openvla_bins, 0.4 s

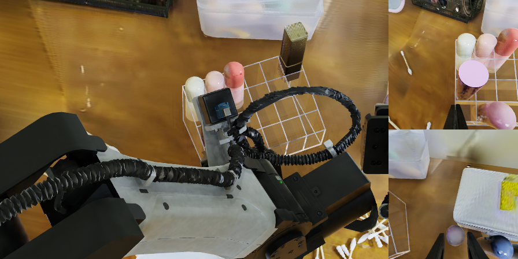R 228 -20 836, 0 -43 90, 100 -1 -1, 28. L 17 34 821, -31 -39 87, 93 -30 20, 1. Camera 765, 0 -52 -86

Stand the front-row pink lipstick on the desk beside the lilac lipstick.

128 119 94 143 131 125 74 128 128 128 128 128 128 0
